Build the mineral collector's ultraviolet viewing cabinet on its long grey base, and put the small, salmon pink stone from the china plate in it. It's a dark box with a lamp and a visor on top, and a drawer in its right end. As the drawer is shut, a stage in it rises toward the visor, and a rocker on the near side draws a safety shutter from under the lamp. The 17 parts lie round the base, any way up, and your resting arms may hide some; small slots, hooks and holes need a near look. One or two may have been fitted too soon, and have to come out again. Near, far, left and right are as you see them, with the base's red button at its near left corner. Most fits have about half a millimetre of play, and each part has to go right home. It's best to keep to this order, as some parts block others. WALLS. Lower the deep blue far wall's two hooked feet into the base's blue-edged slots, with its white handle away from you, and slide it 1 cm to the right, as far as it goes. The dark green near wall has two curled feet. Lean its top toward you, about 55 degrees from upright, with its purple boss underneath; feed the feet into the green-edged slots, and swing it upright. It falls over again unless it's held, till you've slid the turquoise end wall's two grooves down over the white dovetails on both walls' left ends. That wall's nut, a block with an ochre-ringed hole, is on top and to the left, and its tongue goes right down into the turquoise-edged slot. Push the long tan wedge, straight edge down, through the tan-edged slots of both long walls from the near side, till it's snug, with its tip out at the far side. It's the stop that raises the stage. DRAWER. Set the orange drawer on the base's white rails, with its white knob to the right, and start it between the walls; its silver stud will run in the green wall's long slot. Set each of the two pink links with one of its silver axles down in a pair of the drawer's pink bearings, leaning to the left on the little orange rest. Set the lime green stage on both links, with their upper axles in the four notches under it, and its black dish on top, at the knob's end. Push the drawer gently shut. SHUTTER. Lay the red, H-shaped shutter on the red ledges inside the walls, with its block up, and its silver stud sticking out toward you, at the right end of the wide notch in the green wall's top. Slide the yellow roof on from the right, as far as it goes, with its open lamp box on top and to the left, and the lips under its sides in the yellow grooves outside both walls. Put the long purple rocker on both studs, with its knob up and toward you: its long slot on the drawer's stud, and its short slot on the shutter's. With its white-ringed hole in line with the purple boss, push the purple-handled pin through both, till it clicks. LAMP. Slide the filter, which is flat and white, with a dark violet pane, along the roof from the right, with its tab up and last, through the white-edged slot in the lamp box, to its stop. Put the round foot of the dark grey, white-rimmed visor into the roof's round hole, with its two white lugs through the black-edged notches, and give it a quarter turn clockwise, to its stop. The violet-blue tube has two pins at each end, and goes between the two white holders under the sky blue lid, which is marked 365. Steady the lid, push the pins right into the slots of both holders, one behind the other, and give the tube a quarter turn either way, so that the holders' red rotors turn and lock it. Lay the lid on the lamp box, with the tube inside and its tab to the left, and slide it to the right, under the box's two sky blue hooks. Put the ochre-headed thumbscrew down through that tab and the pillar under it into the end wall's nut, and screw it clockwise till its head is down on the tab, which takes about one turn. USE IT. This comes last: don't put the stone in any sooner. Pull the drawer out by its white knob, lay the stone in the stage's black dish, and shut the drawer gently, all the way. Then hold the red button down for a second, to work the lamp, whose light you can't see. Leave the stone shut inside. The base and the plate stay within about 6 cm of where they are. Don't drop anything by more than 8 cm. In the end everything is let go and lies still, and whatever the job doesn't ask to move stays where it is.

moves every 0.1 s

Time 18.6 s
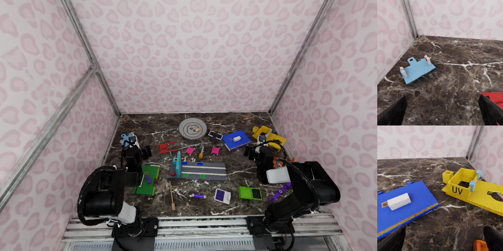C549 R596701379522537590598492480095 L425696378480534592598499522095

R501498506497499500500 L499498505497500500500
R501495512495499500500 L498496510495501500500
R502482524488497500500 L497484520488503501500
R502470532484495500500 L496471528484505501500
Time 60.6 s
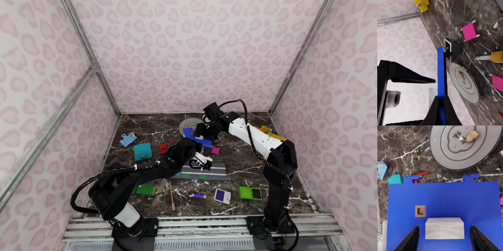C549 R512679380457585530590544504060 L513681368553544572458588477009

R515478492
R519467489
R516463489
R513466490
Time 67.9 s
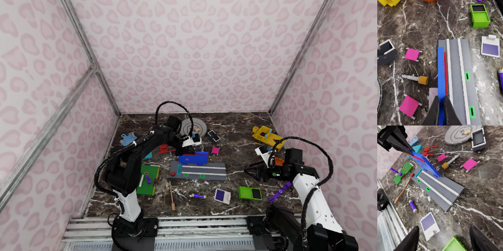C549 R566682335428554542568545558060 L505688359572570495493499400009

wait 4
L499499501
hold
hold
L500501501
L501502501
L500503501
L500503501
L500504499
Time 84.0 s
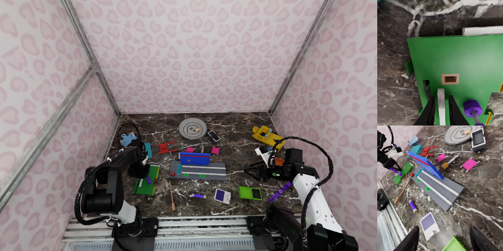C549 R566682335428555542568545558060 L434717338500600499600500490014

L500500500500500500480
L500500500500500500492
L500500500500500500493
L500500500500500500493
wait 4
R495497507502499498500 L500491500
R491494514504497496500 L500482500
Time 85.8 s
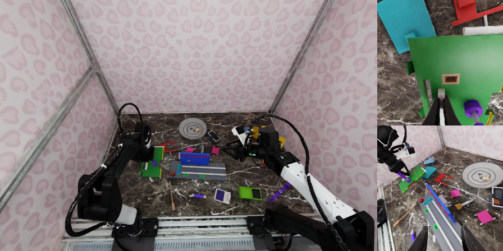C549 R537660352421541545558527577038 L445691354502598521600499497008

R478462518510505511500 L553430556533484481493
R484470514508505509500 L558426554535485477493
R491479511506504506500 L566428551535486471493
R495485508505503504500 L572429548535487466493
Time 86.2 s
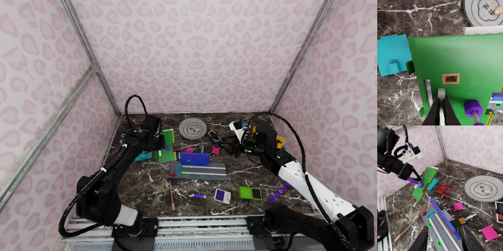C549 R533654355419533549558528577038 L462679366513588546598482507008

R498489507504503503500 L580433542535488460493
R499491506504502502500 L587435537534490454493
R498491505504502502500 L587438524531493450493
R498491505504502502500 L584435515528496447493
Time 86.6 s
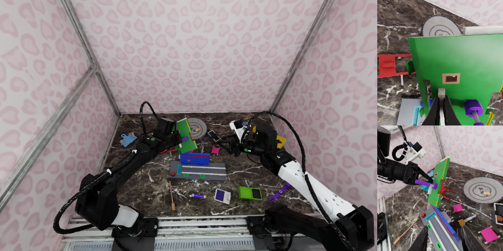C549 R533653355420532550559527576038 L486673373535568565586450507008

R498493504503501501500 L571430508526498449493
R499495503 L561425502524499452493
R500497502 L544427501521500460493
L532430500518501467493
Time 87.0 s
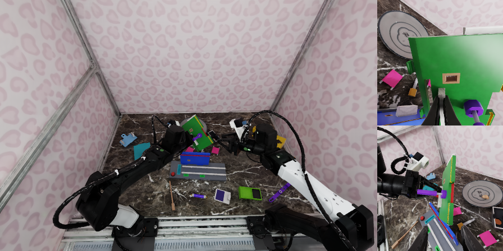C549 R532651356420530552559526576038 L503668372552546572565424501008

L519438501515500475493
L512446500513501481493
L508453500512501486493
L507457499511501488493
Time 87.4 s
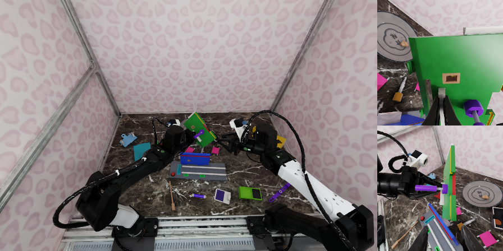C549 R532651356420530552559526576038 L505664373555539574558418500008

L506458498511501489493
L506459498511502490493
L505462499510502491493
L504472500508501493493
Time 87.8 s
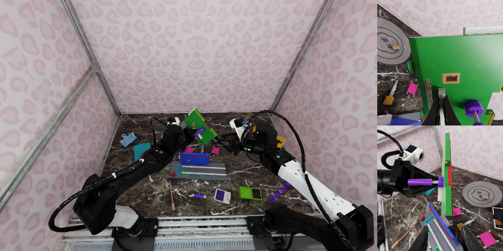C549 R532651356420530552559526576038 L505658373557532576553416495008

L504483501505501496493
L504491501503501498493
L502496501
L501498501
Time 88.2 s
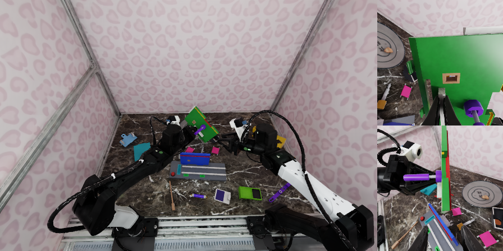C549 R532651356420530552559526576038 L506654373559526577550414491008

hold
hold
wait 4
R498502501
R495505503499500501500
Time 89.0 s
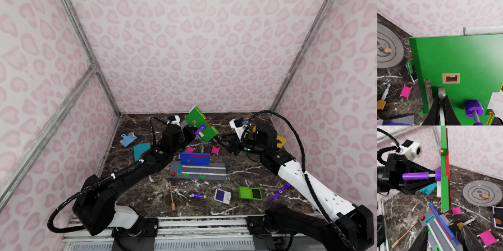C549 R532652356420531551559527576038 L507653373559526576550414491008

R494506505
R492506505
R494503504
R496501503
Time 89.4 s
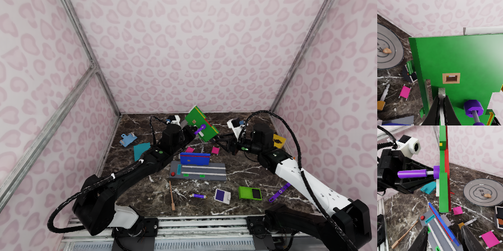C549 R530654357419531550558527576038 L507653373559525577550414490008

R494502505 L500502501
R490504507500501501500 L500502501
R486506510 L500502500
R486504511 L500503500
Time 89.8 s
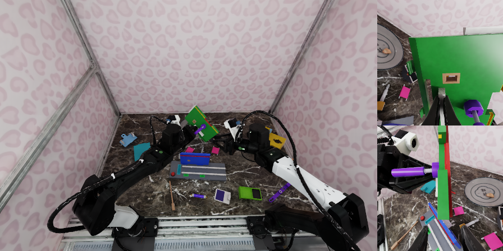C549 R527657359419533549558529576038 L507653373559525577550414490008

R490498509502502502500 L500503500
R491494509503502503500 L500503500
R492493508503502503500 L500503500
R493494507503502502500 L500503500
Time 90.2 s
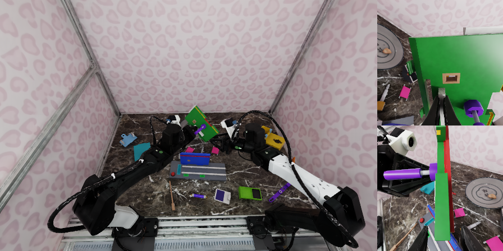C549 R525658361419533549558529576038 L507653373559525577550414490008

R493495507503502502500
R493495507503502502500
R493495507503502502500
R493496507502502502500
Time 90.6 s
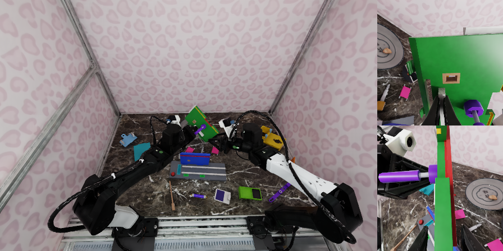C549 R523658362419533549558529576038 L507653373559526577550414490008

R494495506502502502500
R495494505502502502500
R497494504502501502500
R498494503502501502500
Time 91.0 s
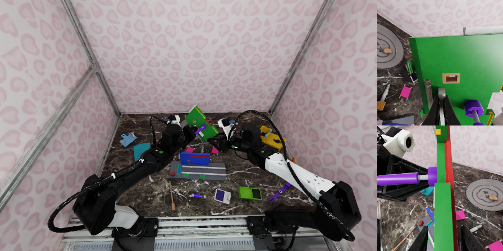C549 R522658362420533550559529576038 L507653373559526576550414490008

R498494503502501502500
R498494503502501502500
R498495503
R499497502
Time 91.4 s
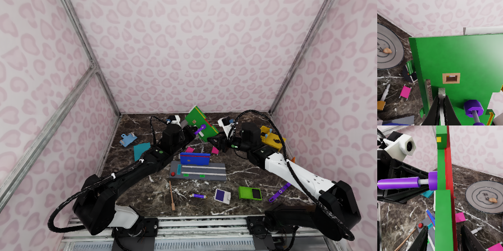C549 R522657363419531551559528576038 L507653373559526576550414490008

hold
hold
hold
hold
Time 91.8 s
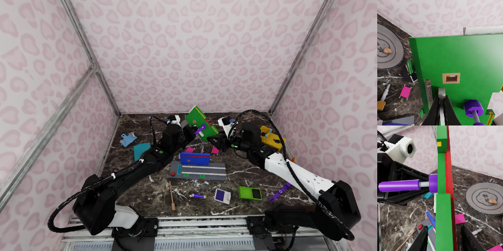C549 R522657363419530551559528576038 L507653373559526576550414490008

R500501499500500500462
R500501499500500500462
R500501499500500500484
R501502500500501499491
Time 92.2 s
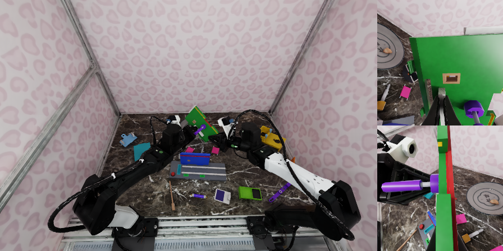C549 R521656363419530550558529576010 L507653373559526576550414490008

R501502500500501499491
R501502500500501499491
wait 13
L500500500500500500514
L500500500500499500513
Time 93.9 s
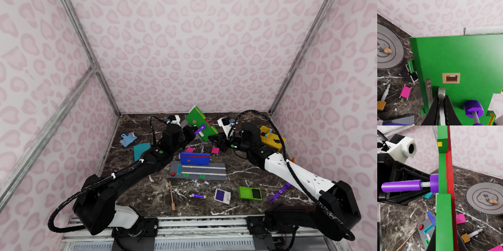C549 R522657363420531552560528575010 L507653373559526576550414491014

L500500500500499500511
R498497498
R497496497500497502491
R497496497500497502491
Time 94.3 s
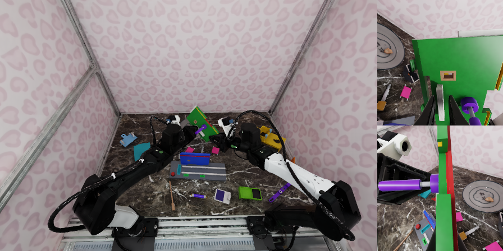C549 R522658364422532553561527574010 L506653373559526577550414491019

R497496497500497502491 L496498494
R497496497500497502491 L490496489
R497496497500497502491 L486494485
R498496499 L484493483
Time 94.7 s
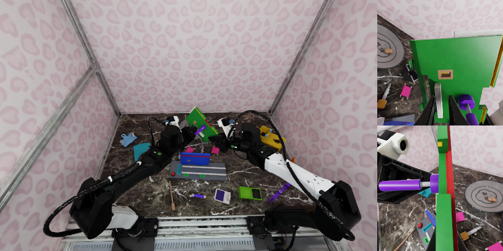C549 R522658363420531551559528575010 L505652370559524577550414490019

R499496500 L485496485
R499497501 L487500488
R500497502 L489503490497500502500
R500497502 L490505491497500502500
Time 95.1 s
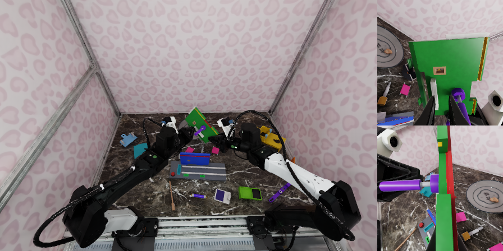C549 R521658362419531550558529576010 L502649367559523577548413488019

R500497503 L490506490497500502500
R500497502 L490507490497500502500
R500497502 L490507490497500502500
R500497502 L492507493497500502500
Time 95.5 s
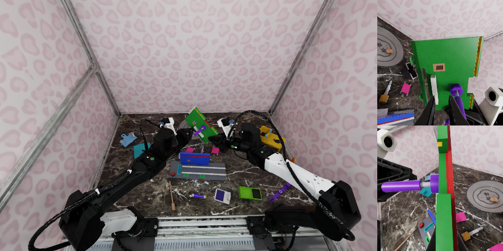C549 R521658363419531550558529576010 L501648365559522578548413488019

R500497502 L494508495497500503500
R500498502 L495510496496500503500
R500498501 L495510497496500503500
L495509497497500502500
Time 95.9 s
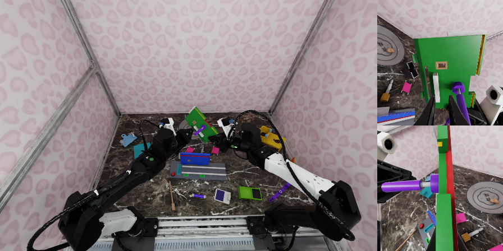C549 R521657363419530550558529576010 L500648365559523577549413489019

L495507497497500502500
L497506497
L498504498
L499503500
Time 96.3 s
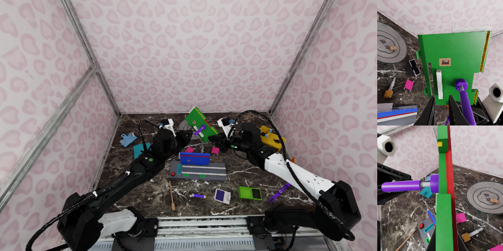C549 R521657363419530550558529576010 L500650364559526576550414490019

L499502500
hold
hold
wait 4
L494496494
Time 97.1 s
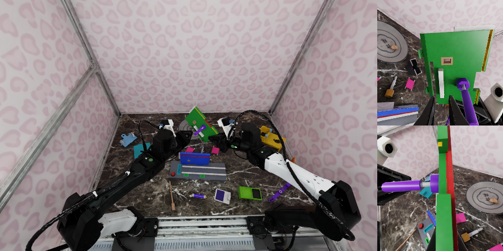C549 R521657363419530551558529576010 L500650363559526576550414491019

L488494487
L480486486500500500514
L475479488500500501514
R500492501 L473477494499501502508
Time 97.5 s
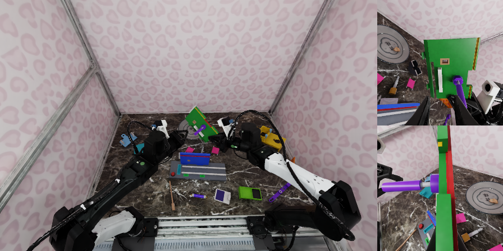C549 R521657363419530551558528576010 L492646360558525578549413491033

R500485501 L474473497499502502500
R493488499502488491491 L476469497500503502500
R486498495503477483491 L478468495500504502500
R479524488505461478491 L484475494500504502500
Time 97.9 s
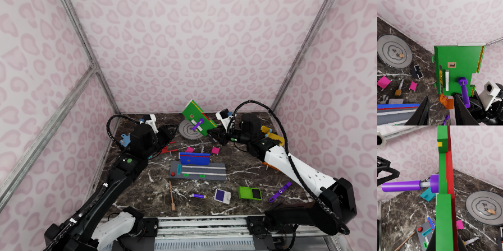C549 R519648365418530548555522581010 L483638360557525579549413492033

R477550477506449476491 L490481494500505502500
R479561467506443483491 L497490494500505502500
R482555461506440492491 L501493496500504502500
R487535460505446504491 L505486491504502502500
